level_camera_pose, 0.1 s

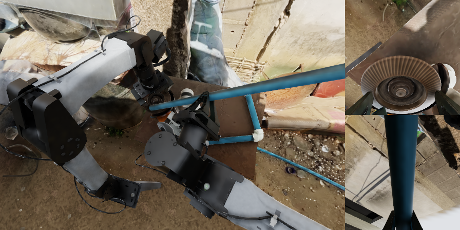R 41 343 187, 38 6 92, -59 -76 29, 20. L -127 507 298, 0 100 -1, 82 0 57, 87. Camera 615, -12 91 39, 99 13 0
R510586297538506592441424529020 L468627324500600499582500557087

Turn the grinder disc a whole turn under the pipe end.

R510587297537507592440426530000 L467630322498600496582504557086
